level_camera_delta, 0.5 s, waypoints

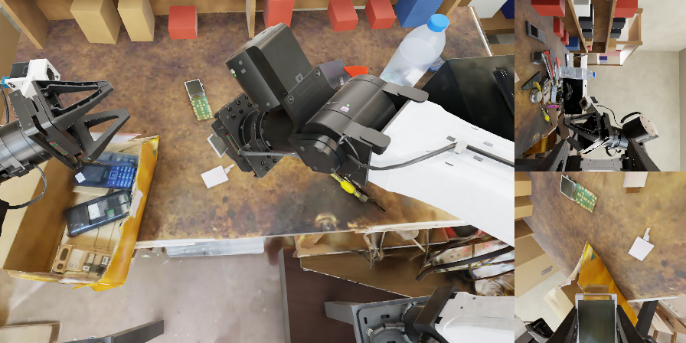R -33 421 218, -54 78 31, 53 60 -59, 34. L -176 348 229, 83 1 55, 0 -100 2, 57. Camera 590, 4 93 37, 100 -4 0

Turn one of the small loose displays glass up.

R518564474492509445496 L501505495498500500501
